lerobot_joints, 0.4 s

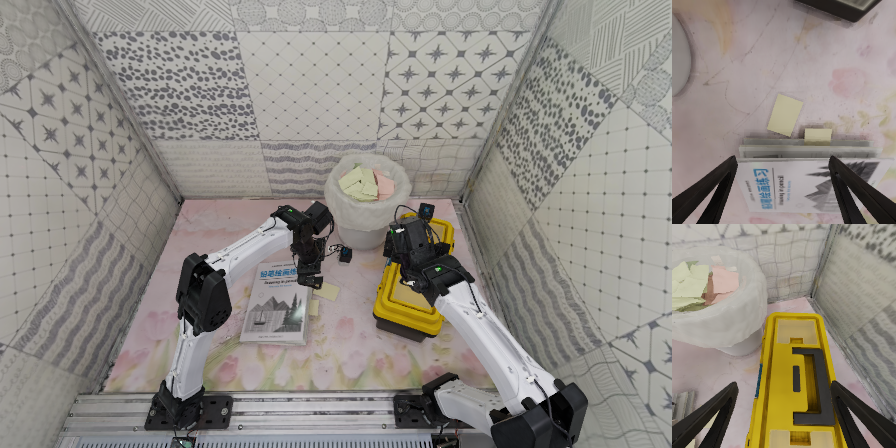R joints 25 66 66 -43 34 26, 327 -263 273, 77 -27 -58, -32 -95 2, 93. L joints -37 126 116 -72 8 54, 337 -10 117, -1 -23 -97, -100 5 0, 94. Camera -113 -58 887, 63 0 -77, -1 -100 0
{"right_j1.pos": 24.5, "right_j2.pos": 66.4, "right_j3.pos": 65.9, "right_j4.pos": -42.7, "right_j5.pos": 33.8, "right_j6.pos": 26.1, "right_grip.pos": 99, "left_j1.pos": -37.2, "left_j2.pos": 125.5, "left_j3.pos": 116.1, "left_j4.pos": -71.7, "left_j5.pos": 8.4, "left_j6.pos": 53.8, "left_grip.pos": 99}

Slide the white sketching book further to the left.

{"right_j1.pos": 24.5, "right_j2.pos": 66.4, "right_j3.pos": 65.9, "right_j4.pos": -42.7, "right_j5.pos": 33.8, "right_j6.pos": 26.1, "right_grip.pos": 100, "left_j1.pos": -38.1, "left_j2.pos": 125.8, "left_j3.pos": 113.3, "left_j4.pos": -69.6, "left_j5.pos": 7.7, "left_j6.pos": 52.6, "left_grip.pos": 100}
